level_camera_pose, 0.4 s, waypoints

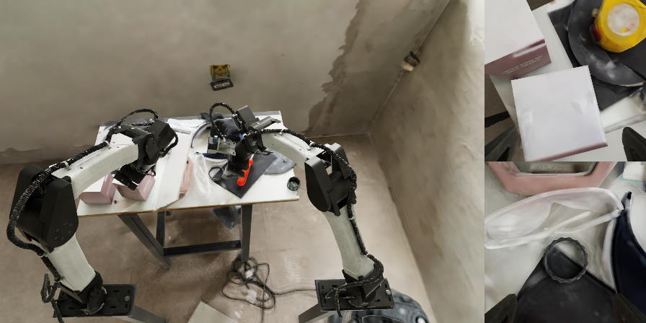R -44 798 529, -56 83 0, 3 2 100, 85. L -329 744 475, -49 83 28, 44 -5 90, 94. Camera 863, 1 83 56, 100 -1 0
R489700382444583500503502600085 L418686369451583528544495590094

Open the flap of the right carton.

R485703383444583500503502600080 L418686368452583528544495590094
